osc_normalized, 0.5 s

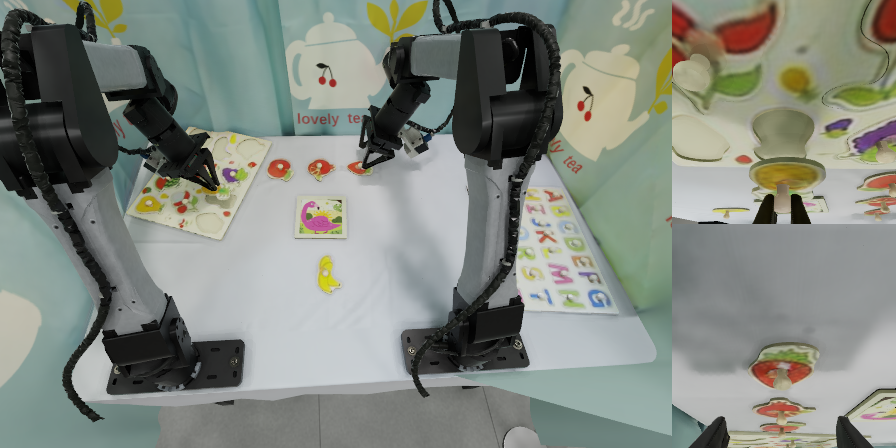R 418 -109 47, -1 41 -91, -100 1 2, 62. L 339 214 53, -14 -38 -91, 95 -32 -1, 11. Camera -104 3 580, 54 -6 -84, -6 -100 3

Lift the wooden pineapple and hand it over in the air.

[-0.043, 0.115, 0.221, 0.073, 0.000, 0.018, -0.33, 0.099, -0.346, 0.145, 0.005, 0.000, 0.195, 1.00]
